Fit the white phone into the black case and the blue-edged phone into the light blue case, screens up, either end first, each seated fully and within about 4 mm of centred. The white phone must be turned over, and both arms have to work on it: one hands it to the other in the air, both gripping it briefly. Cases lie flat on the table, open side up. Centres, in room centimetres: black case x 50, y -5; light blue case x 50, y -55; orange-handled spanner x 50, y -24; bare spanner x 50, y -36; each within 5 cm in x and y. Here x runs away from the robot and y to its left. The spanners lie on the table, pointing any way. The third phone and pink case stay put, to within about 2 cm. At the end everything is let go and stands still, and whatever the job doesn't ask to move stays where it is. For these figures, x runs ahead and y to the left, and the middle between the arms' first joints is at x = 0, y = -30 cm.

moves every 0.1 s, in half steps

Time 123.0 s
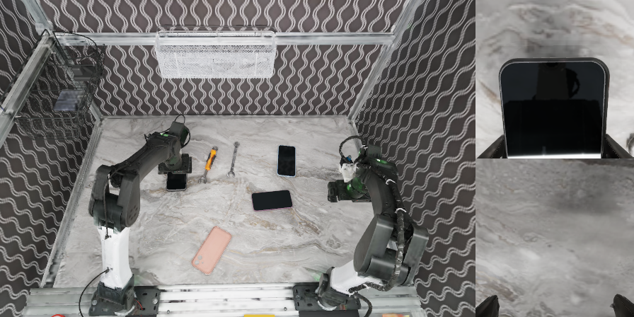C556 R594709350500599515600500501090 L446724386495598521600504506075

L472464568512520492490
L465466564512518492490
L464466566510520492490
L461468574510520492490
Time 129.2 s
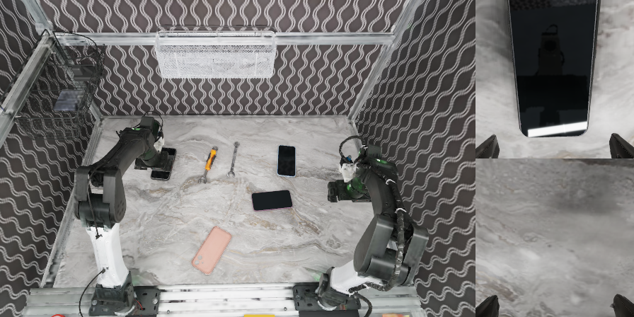C556 R594709350500599515600500501090 L430721386502599516600500493090

L496458487508496500500
L498460491508496500500
L499462496508498500500
L500464500508498500500
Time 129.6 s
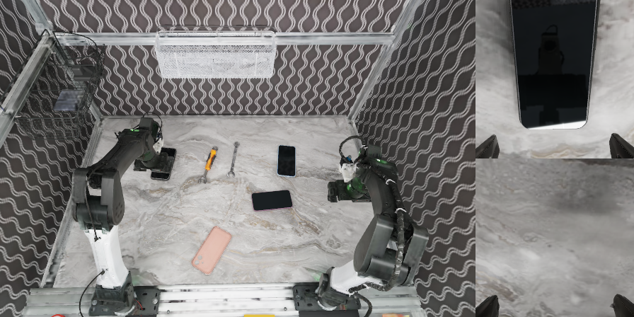C556 R594709350500599515600500501090 L430721384502599516600500493090

L498464502508498500500
L500464502508498500500
L500464502508498500500
L500468500508498500500
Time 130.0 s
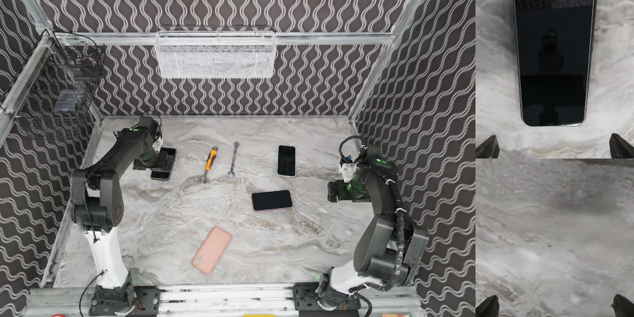C556 R594709350500599515600500501090 L430718385502598519600499494090

L498480500
L498494498
L498506498
L498508498
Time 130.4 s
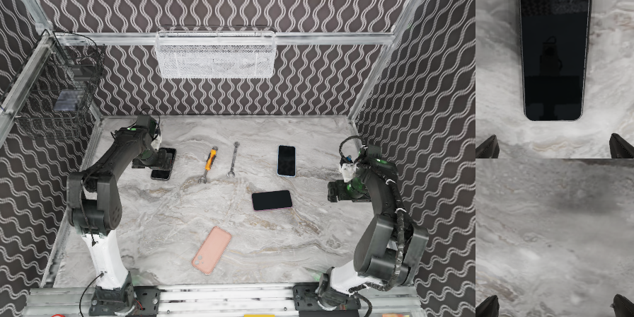C556 R594709350500599515600500501090 L430715385502598521600499494090

L498508498
L500504500
L500504502
L500504502
L498504502
L500504502
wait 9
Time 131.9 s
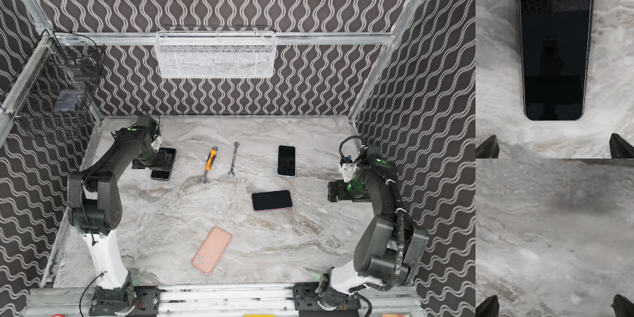C556 R594709350500599515600500501090 L430716384502598521600500494090

hold
hold
hold
hold
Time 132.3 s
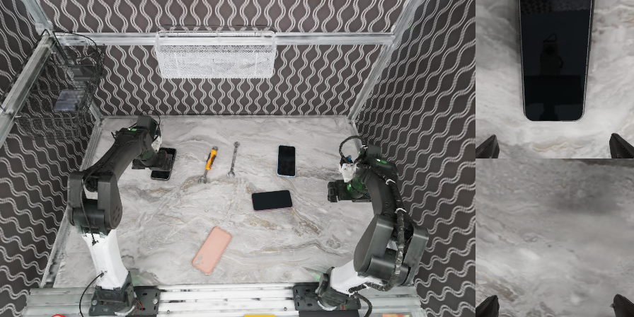C556 R594709350500599515600500501090 L430716384502598520600500494090

done
